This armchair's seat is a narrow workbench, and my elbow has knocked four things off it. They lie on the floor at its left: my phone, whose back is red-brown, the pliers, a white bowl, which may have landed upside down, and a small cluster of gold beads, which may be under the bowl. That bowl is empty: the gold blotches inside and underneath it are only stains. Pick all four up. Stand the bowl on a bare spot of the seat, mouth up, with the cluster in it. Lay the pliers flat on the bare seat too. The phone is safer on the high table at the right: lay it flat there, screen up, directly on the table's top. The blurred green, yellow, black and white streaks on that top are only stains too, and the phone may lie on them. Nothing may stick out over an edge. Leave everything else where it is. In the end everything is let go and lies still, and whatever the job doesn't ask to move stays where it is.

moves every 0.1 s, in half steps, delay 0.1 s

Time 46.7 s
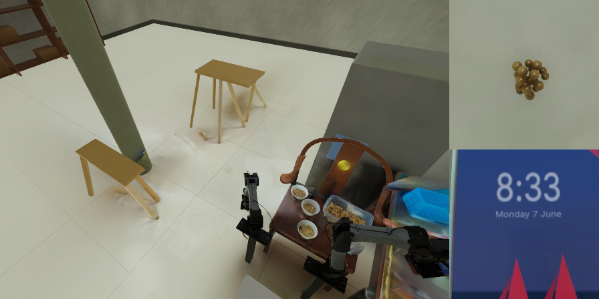C542 R709740333557582501496504400077 L549906502507598516597497475056

hold
R500500500500498500515 L508512509
R500500500500498500515 L513522519
R493486502501500496512 L519538541
R488472506503500492500 L523544559
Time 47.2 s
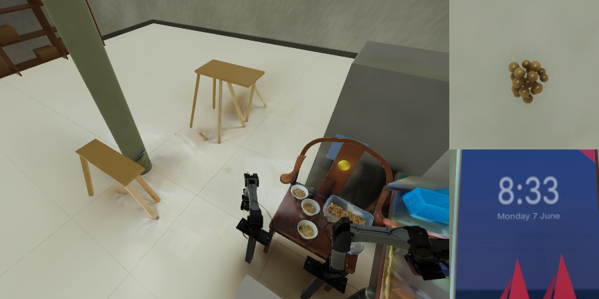C542 R709740333557582501496504400091 L550908502507599514597497475056

R472450507502500484500 L517548555504498501500
R461430506501500478500 L507548538505496504500
R451414506499500472500 L502540521504494501500
R451410509496498468500 L502532511503494500500
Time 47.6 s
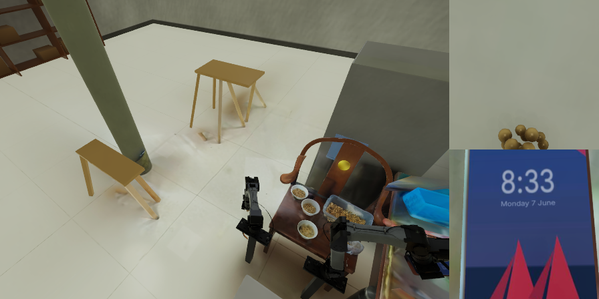C542 R705736333561579502495507400091 L553918508507599515596497473056

R461428509497498473500 L502520511
R471448509497496480500 L501510518504496498500
R482468507498496489500 L501506516504496498500
R490480507498496493500 L502506511
